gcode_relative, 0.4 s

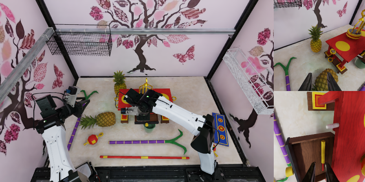R 282 29 190, 35 2 -94, 94 1 35, 20. L 302 322 294, 79 -50 -35, -53 -85 2, 28. Camera -118 65 880, 63 -1 -77, -1 -100 0

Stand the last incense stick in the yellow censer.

T1 G91 G1 X-0.2 Y-0.6 Z0.0 A0.0 B0.0 C0.0 S18.4
T2 G91 G1 X-0.4 Y0.2 Z0.1 A0.0 B0.0 C0.0 S28.4
